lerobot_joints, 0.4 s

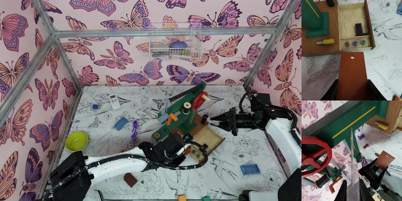R joints -7 79 65 -54 -62 56, 295 -187 248, 28 86 -43, -62 -19 -76, 18. L joints -62 87 57 -20 -6 -3, 205 -44 131, 38 -51 -77, -83 -56 -4, 44. Camera -108 70 880, 64 1 -77, 0 -100 -2
{"right_j1.pos": -7.5, "right_j2.pos": 78.9, "right_j3.pos": 65.5, "right_j4.pos": -54.4, "right_j5.pos": -62.3, "right_j6.pos": 56.4, "right_grip.pos": 19, "left_j1.pos": -62.4, "left_j2.pos": 87.4, "left_j3.pos": 56.5, "left_j4.pos": -19.6, "left_j5.pos": -5.8, "left_j6.pos": -2.6, "left_grip.pos": 47}

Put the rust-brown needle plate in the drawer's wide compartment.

{"right_j1.pos": -9.0, "right_j2.pos": 84.7, "right_j3.pos": 73.4, "right_j4.pos": -62.5, "right_j5.pos": -59.6, "right_j6.pos": 66.9, "right_grip.pos": 5, "left_j1.pos": -63.3, "left_j2.pos": 102.1, "left_j3.pos": 70.1, "left_j4.pos": -12.5, "left_j5.pos": -7.3, "left_j6.pos": -4.9, "left_grip.pos": 35}
